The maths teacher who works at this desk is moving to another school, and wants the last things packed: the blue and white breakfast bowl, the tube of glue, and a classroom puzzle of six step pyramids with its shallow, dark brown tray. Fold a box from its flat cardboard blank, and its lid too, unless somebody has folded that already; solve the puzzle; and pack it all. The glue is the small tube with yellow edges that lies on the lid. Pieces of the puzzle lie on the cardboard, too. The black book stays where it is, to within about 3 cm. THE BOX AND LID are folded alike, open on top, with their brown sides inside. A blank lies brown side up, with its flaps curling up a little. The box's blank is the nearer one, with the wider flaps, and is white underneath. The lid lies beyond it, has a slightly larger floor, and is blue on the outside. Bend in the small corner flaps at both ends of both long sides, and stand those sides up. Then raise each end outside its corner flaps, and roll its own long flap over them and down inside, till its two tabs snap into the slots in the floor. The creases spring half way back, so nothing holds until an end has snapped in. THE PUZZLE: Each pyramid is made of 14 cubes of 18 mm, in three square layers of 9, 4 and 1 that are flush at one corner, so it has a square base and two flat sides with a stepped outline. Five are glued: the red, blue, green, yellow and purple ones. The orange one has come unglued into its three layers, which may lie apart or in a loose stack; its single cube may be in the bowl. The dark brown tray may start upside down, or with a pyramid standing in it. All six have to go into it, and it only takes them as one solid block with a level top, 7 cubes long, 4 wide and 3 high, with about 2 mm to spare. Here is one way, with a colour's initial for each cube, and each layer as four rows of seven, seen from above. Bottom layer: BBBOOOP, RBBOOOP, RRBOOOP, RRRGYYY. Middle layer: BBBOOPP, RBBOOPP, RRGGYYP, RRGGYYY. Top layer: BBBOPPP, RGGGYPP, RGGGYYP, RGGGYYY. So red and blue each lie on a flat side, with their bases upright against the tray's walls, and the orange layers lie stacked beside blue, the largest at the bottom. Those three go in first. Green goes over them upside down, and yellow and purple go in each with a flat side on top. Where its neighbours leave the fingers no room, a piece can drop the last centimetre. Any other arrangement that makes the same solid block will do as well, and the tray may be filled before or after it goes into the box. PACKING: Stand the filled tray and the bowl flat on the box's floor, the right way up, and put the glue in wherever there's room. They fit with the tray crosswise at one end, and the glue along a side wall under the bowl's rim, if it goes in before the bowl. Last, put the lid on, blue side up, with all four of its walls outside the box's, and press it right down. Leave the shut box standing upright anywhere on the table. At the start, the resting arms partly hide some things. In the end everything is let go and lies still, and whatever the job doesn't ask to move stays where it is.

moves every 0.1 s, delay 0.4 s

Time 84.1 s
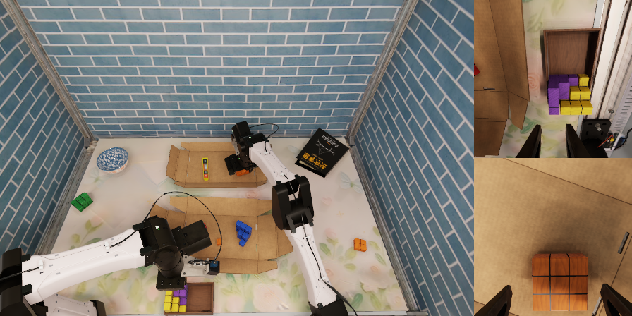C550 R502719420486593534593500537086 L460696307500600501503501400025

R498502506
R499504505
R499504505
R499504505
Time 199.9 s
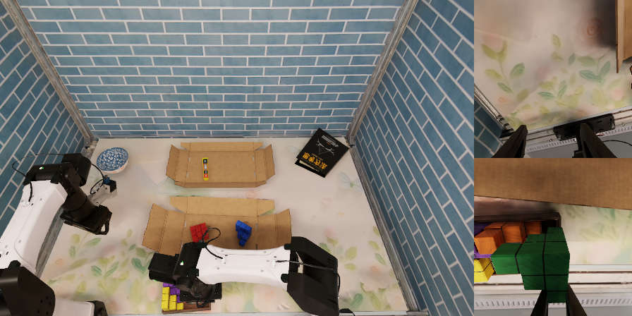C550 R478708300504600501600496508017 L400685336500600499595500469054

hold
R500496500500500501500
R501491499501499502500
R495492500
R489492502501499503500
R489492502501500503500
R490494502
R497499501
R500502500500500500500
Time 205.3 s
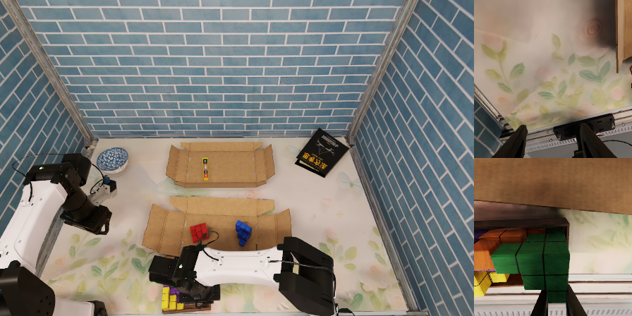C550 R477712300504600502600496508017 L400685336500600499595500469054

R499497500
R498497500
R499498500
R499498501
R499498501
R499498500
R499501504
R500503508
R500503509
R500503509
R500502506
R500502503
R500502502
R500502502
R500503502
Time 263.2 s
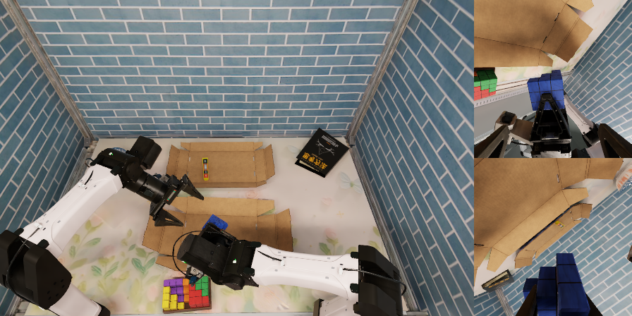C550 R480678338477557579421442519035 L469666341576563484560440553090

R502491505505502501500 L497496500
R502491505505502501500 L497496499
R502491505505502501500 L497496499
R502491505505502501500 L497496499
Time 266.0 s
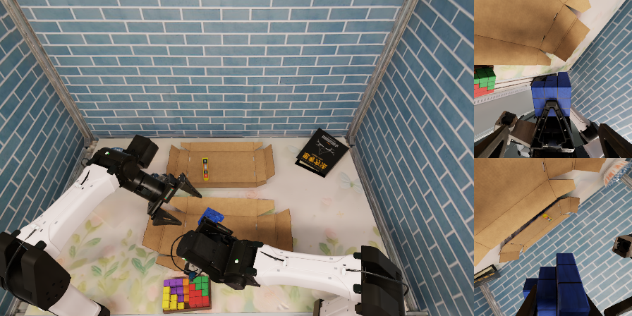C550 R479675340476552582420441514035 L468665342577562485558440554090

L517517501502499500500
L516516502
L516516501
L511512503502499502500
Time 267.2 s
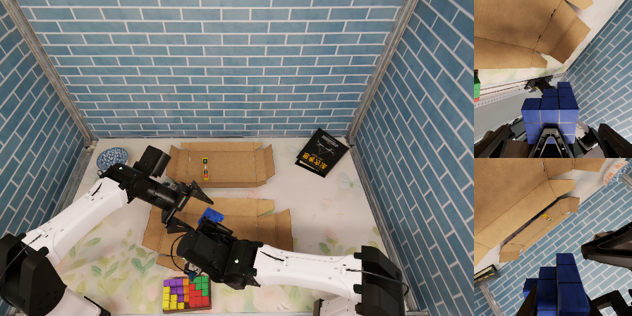C550 R479675340476551582420441514035 L476671340580559487555438557090

L503507500
L502507500
L501507500
L500507501
L500507501
L500507501
L500507500
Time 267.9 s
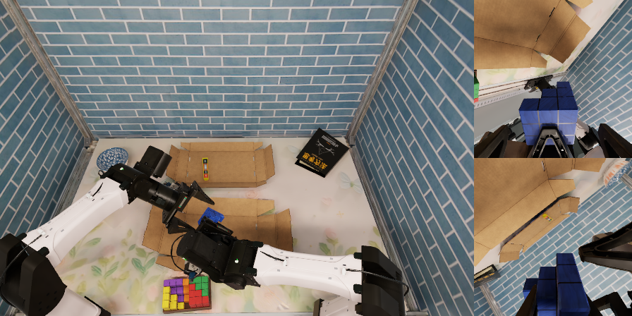C550 R479675340476551582420441514035 L476671340580559487555438556090

L500507500
L500506500
L499506501
L499506501
L499506501
L499506501
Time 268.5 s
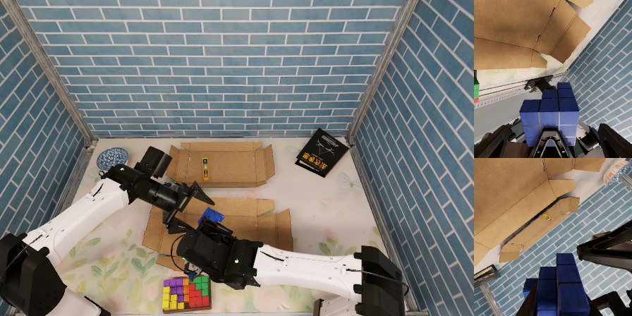C550 R479675340476551582420441514035 L477671340580559487555438556090

L499506501
L499505501
L500505501
L500503501
L500503501
L500503501
L500503501
L501502500
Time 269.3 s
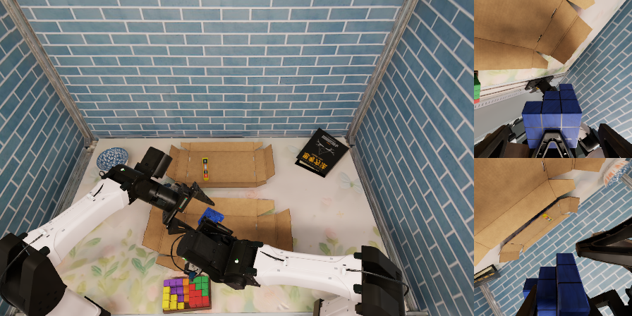C550 R479675340476551582420441514035 L476672340579559487555439556090

L502501500501499500500
hold
hold
L501498500501500499500
L501498500
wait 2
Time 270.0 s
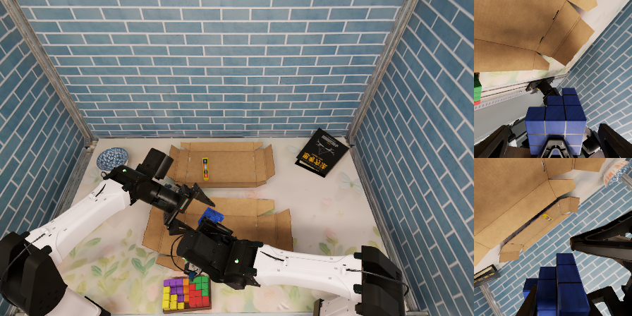C550 R479675340476551582420441514035 L477674340579560487555439557090

L500498499
L500498499
L500498499
L500498499
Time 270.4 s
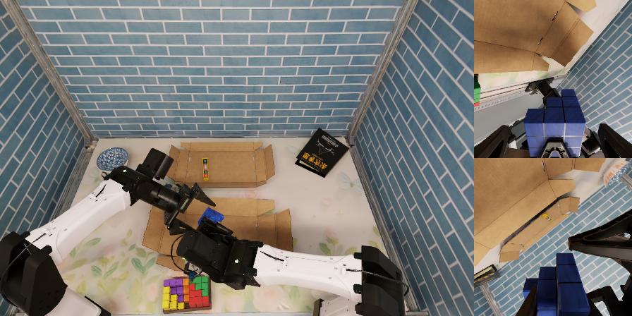C550 R479675340476551582420441514035 L477674340579560487555439557090

L500498499
L500498499
L500498499
L500498499
L500498499
L500498499
L500498499
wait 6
L500500499499501500495
L500500500499501500495
L500500500499501500490
L500500501500501500490
L500500501501500500490
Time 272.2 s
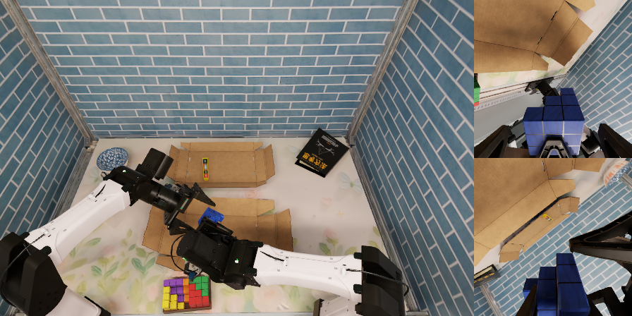C550 R479675340476551582420441514035 L477673340580559487555438556089

L500500502501500500490
L500501502501500500490
L500501502501500501490
L500500502501500500490
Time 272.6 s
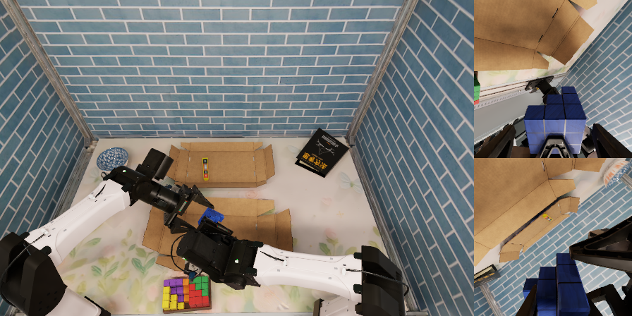C550 R479675340476551582420441514035 L477673339580559486555439557075

L500500502501500500490
L500501502501500500490
L500501502501500501490
L499501501500500501490
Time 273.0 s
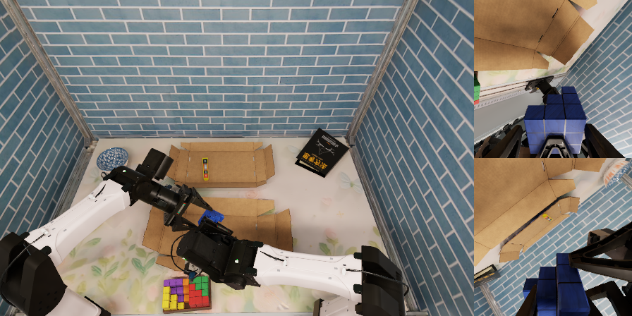C550 R479675340476551582420441514035 L477673339580559486555439557060

L499501501500500501495
L499501501500500501495
L499501501500500501495
L499501501500500501505
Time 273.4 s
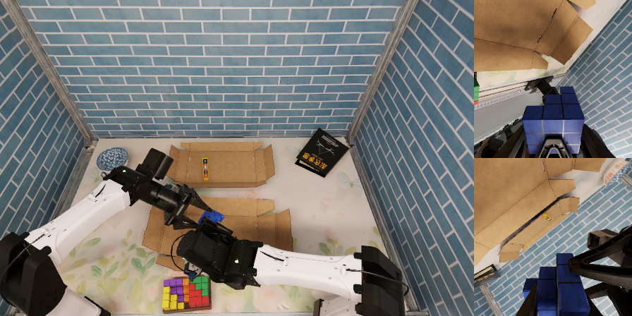C550 R479675340476551582420441513035 L477673340580559487555438557053

hold
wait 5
R500501500500500500539
R500501500500500500539 L501501501
R500501500500500500523 L501501502
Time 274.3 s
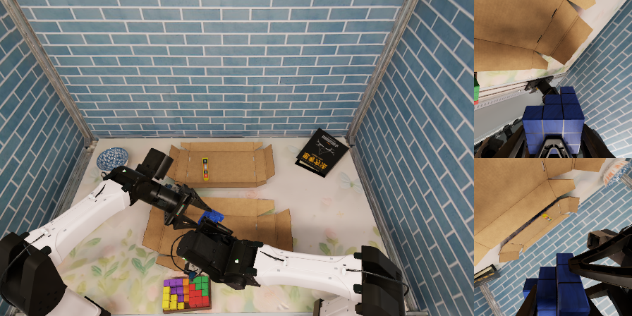C550 R479674340476551582421441513035 L477673340580559487555438557053

L502500503
L501500503
L502500503
L502500503
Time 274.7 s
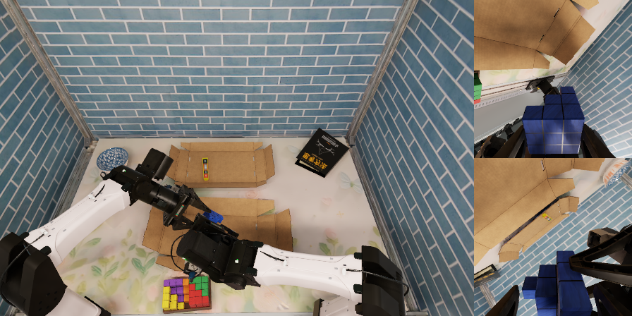C550 R479674340476551582421441513072 L476673339579560486556439557053

L502500503
L502500503
L502500503
L501499503
L501499503
L502499503
L502499502
L502499502
L501499503
L502499503
L502499503
L502499502
L501499503
L501499503
L501499503
L502499502
L502499502
L502499502
L501499503
L501499503
L501499502
L502499502
L502499502
L501499502
R503490487500500501500 L501499502
R505479474500500502500 L501499502
R513474468499504504500 L501499502
R519471468498508505500 L501499502
R538485485493523510500 L501499501
R554499498488534513500 L501499501
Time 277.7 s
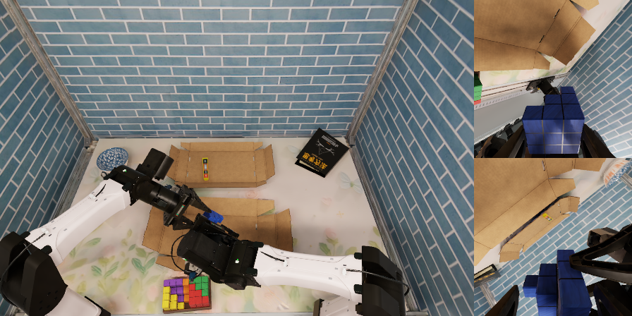C550 R479674337475552582420441513073 L477673339579560486556439557053

R567510506483544517500 L495503490509515504500
R573512508481549520500 L489508479518530508500
R574512506480551522500 L484512468524542511500
R573512502479551524500 L479516457526549513500
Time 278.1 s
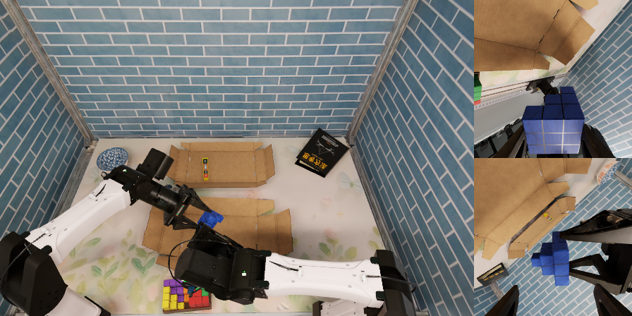C550 R483668329477554581426436522073 L477673340579560486556439557053

R571514499479551524500 L475516452527552514500
R569515496478550524500 L473515452527553515500
R565517494478549524500 L470517453526553515500
R562518493477548524500 L466518454526553516500
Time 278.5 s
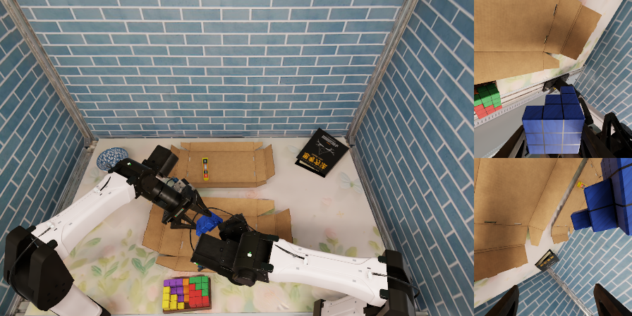C550 R507672335507568573465434566073 L475675335569569477573435522053

R557517493477546525500 L465516457527553515500
R553516494477545525500 L464514458527552515500
R549517495477542525500 L466514462529552515500
R546517497477540526500 L468514467530552515500
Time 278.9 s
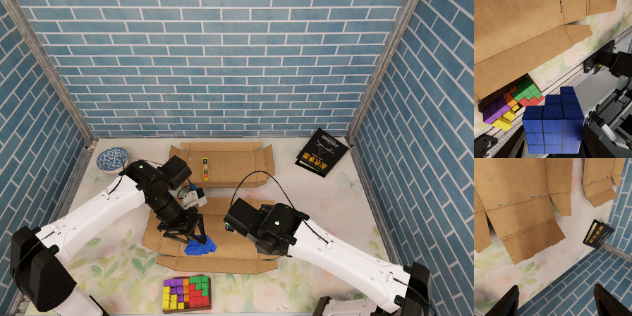C550 R529675338521584550523446581073 L471679322543585469577448465053

R544515500477540527500 L470517472530549514500
R542514502478539528500 L473519478530546513500
R521508499485524522500 L478527489523532509500
R501503496491509515500 L485532499516520506500
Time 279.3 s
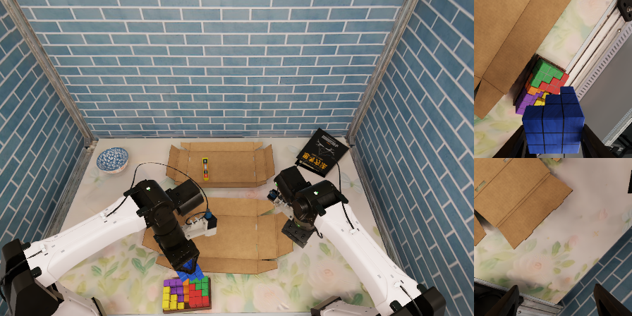C550 R552681340519596521573472562073 L466683308517596479549473417053

R486498493495499509500 L490524507510508504500
R488496494496498506500 L495513507507504502500
R492498495497498503500 L498502504503501500500
R494499495498497501500 L497500500
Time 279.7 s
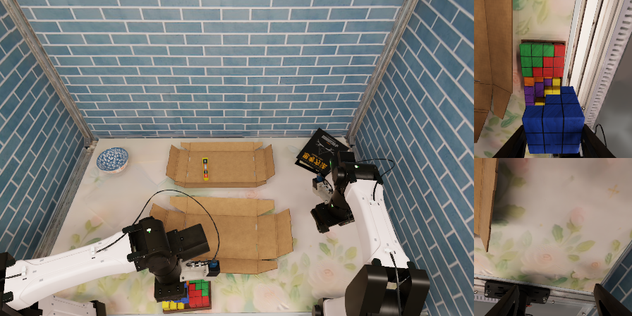C550 R566685342503600502594496533073 L460690299503600496512496401053

R495499495498498501500 L495500498
R496499495498498501500 L495500498
R497499495 L495500498
R496499495498498501500 L495500498
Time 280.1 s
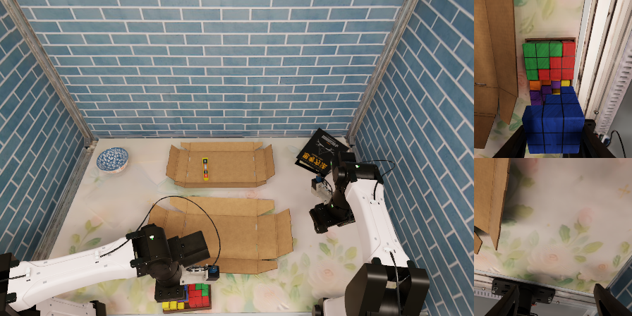C550 R564685341501600501594499534073 L460693301502600501510501401053

R496499495498498501500 L495500499
R497499495497498501500 L495500499
R497499495497498501500 L495500499
R497499495497498501500 L495500499
R497499495497499501500 L495500499
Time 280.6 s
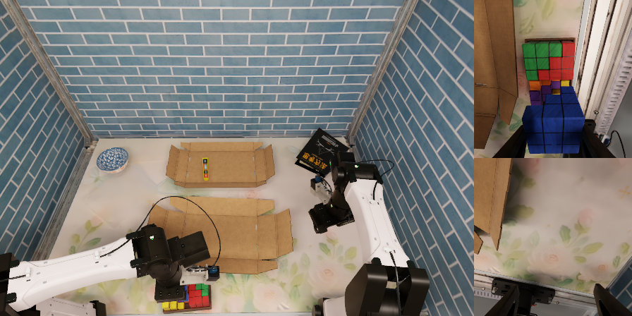C550 R564685342501600502594499535073 L461693301502600501510501400053

R496499495497499501500 L495500499
R497499495 L495500499
R497499495 L495500500
R497499495 L496500500
R497499495 L497500500
R497499495 L498500500
R497499495 L498500500
R497499495 L498500500
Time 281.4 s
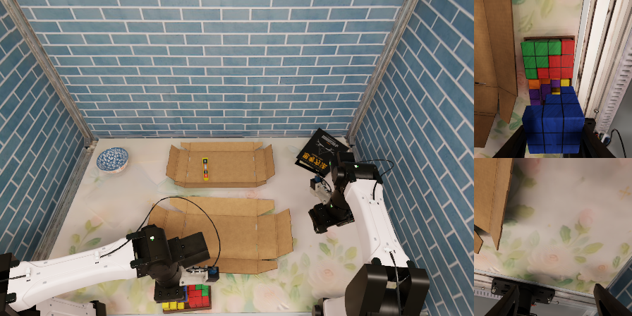C550 R564685342501600502594499535073 L460693301501600501509501400053

R498499496
R498499498
hold
hold
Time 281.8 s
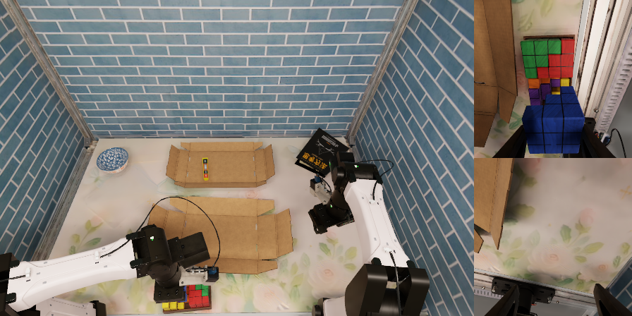C550 R563685341500600501594499535073 L460693301501600501509501400053

L499502500
L499502499
hold
hold
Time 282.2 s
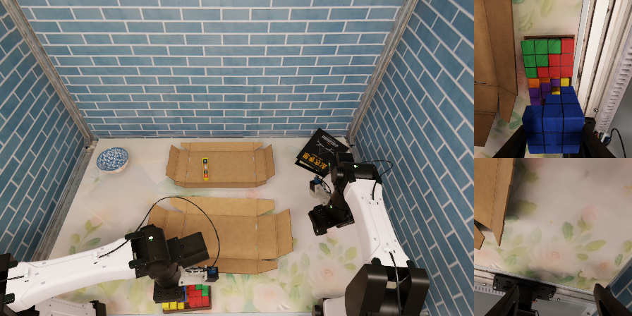C550 R563685340500600499593500536073 L460693301501600501509501400053

hold
hold
hold
hold
hold
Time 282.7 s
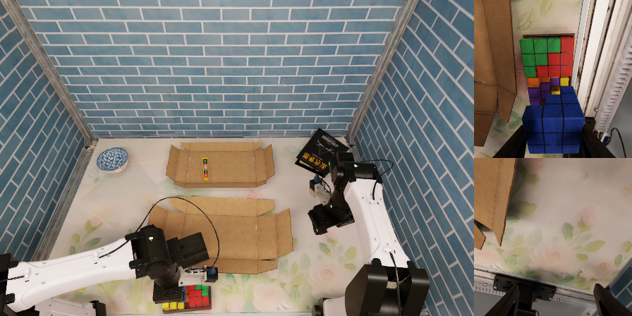C550 R563685340500600499593500536073 L459693301501600501509501400053

hold
L499507498
L497514496502501499500
L497520496
L501520499
L506520502
L508521503501500498500
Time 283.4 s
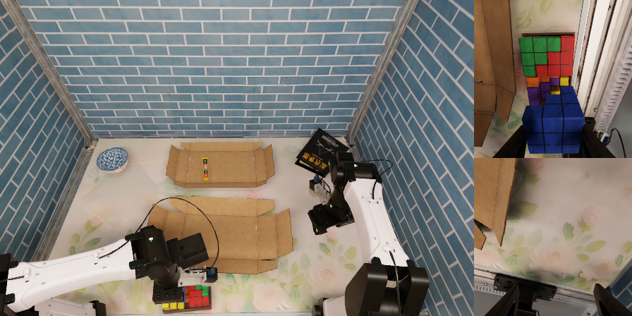C550 R563685340500600499593501536073 L458695300500600501510501400053

L511519503
L514517503500500499500
L513512502
L510508501
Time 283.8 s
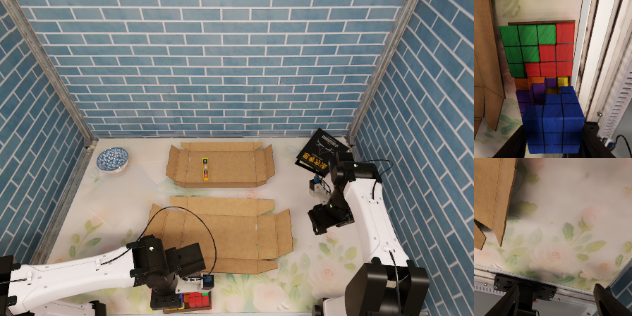C550 R563685340500600499593501536073 L456701299499600501509502400053

L507502501
L506498501498500499500
L505498501
L505498501
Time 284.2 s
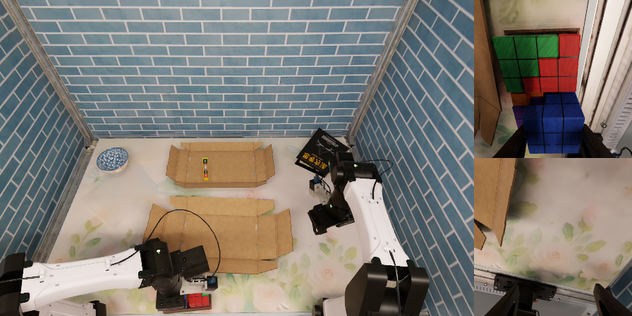C550 R563685340500600499593501536073 L459705299500600502509502400053

L505498500
L505498501
L505498501
L505498500
L505498501
L505498501
L505498501
L505498501
L505498501
L504499500
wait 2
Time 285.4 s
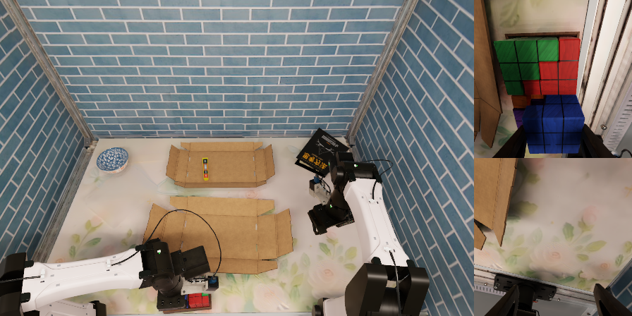C550 R563685340500600499593501536073 L459705300501600502509502400053

hold
hold
L500503500
L499505501501500500500
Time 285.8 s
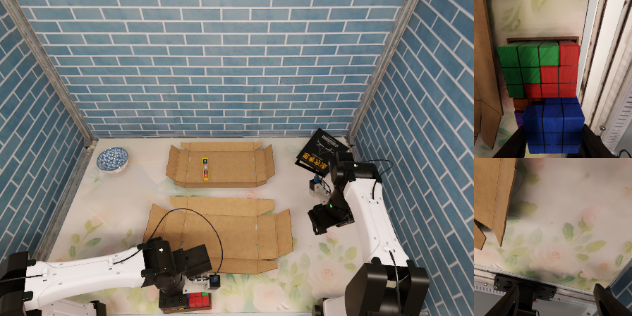C550 R563685340500600499593501536073 L460705300501600501510501400053

L499508501
L499510501
L498512501
L498513501
L498512501
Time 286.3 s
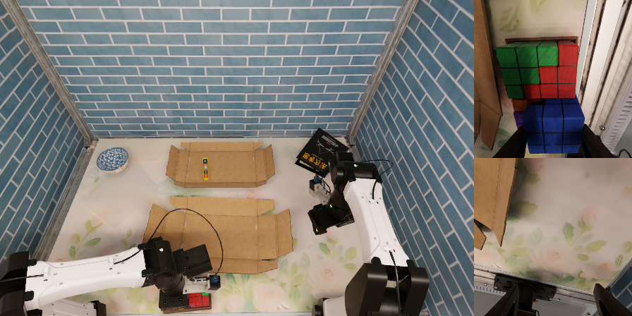C550 R563685340500600499593501536073 L460705300501600501509501400053

L498511501
L498509500
L499505500
L499502499
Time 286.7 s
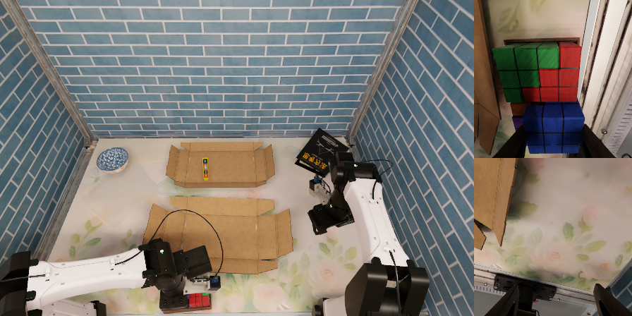C550 R563685340500600499593501536073 L460707300502600501509501400053

L499502499
L499502499
L499502499
L499502499
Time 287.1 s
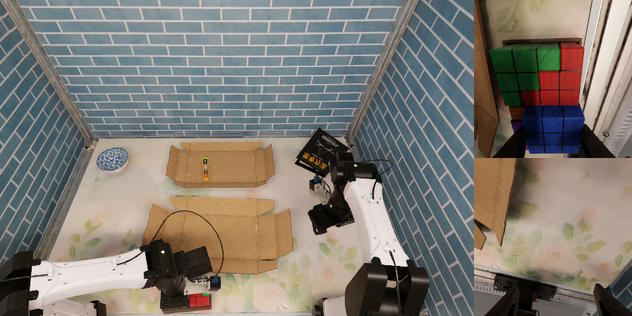C550 R563685340500600499593501536073 L460708300501600501510501400053

L499502499
L499502500
L499502500
L499502500
L499502500
L499502500
L499502500
L499502500
L499502500
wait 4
L500500500499500500514
L500500500499500500509
